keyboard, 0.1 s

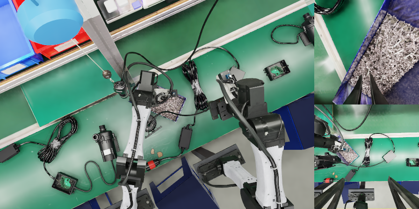R 221 774 97, -19 89 41, 91 1 41, 92. L -8 1038 149, 23 95 19, 10 17 -98, 15. Camera 1087, 0 100 10, 100 0 0

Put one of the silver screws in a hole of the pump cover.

L> f2 x1
